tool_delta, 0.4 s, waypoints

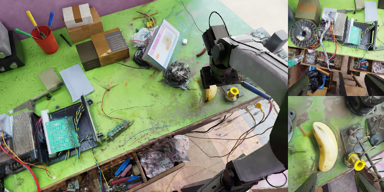R 261 614 363, 26 95 19, 96 -28 4, 65. L -294 386 -9, -29 86 43, 84 1 54, 92. Camera 701, 0 89 45, 100 0 0

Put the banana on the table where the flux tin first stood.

R498499505502499500501 L500500500500500500500
